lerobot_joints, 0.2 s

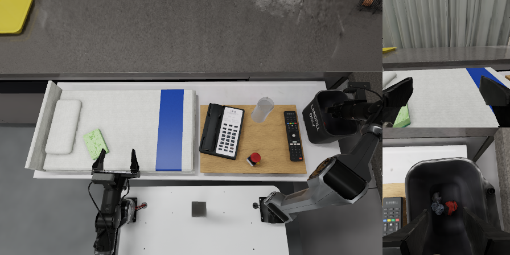R joints -44 99 -86 21 62 -48, 340 -532 175, 43 -3 -90, -4 -100 2, 50. L joints -3 -2 4 -2 1 3, 190 280 192, 100 -4 3, -3 -100 -4, 99. Camera 13 -9 933, 34 3 -94, -1 -100 -4
{"right_j1.pos": -44.4, "right_j2.pos": 99.2, "right_j3.pos": -86.2, "right_j4.pos": 20.7, "right_j5.pos": 61.6, "right_j6.pos": -48.3, "right_grip.pos": 51, "left_j1.pos": -2.9, "left_j2.pos": -1.5, "left_j3.pos": 3.9, "left_j4.pos": -2.4, "left_j5.pos": 1.4, "left_j6.pos": 2.6, "left_grip.pos": 100}

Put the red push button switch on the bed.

{"right_j1.pos": -44.4, "right_j2.pos": 98.9, "right_j3.pos": -86.3, "right_j4.pos": 20.7, "right_j5.pos": 61.9, "right_j6.pos": -48.1, "right_grip.pos": 52, "left_j1.pos": -2.9, "left_j2.pos": -1.5, "left_j3.pos": 3.9, "left_j4.pos": -2.4, "left_j5.pos": 1.4, "left_j6.pos": 2.6, "left_grip.pos": 100}
